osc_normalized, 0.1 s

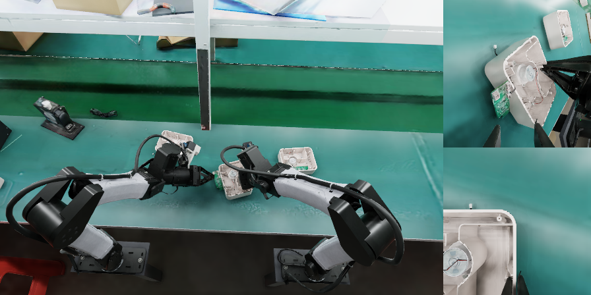R 288 -111 48, 47 14 -87, 30 -95 0, 3. L 263 29 73, 25 -80 -54, -25 -59 76, 28. Camera -100 -19 884, 51 1 -86, 4 -100 1

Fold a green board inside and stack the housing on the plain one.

[0.000, 0.000, 0.000, 0.000, 0.000, 0.000, 1.00, 0.008, -0.029, -0.020, -0.076, -0.060, -0.030, 0.38]
